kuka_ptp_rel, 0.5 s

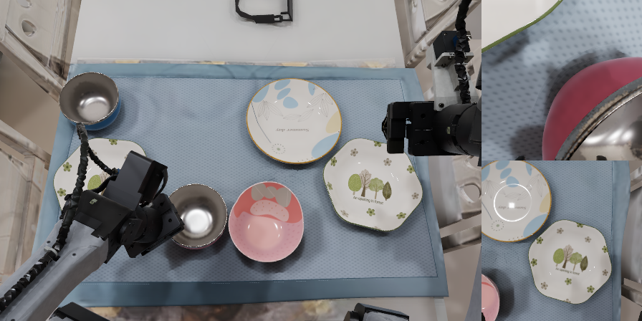R joints -12 76 98 -84 -7 -12, 274 -267 310, 48 2 -88, 3 -100 0, 93. L joints -25 68 37 -43 12 -56, 190 104 60, 15 -29 -94, 47 -82 33, 43. Camera -1 0 850, 38 -3 -92, -1 -100 3

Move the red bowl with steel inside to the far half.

L: PTP_REL {A1 -0.22, A2 0.19, A3 -0.59, A4 0.61, A5 -0.14, A6 -0.20}
L: GRIP(43.6)
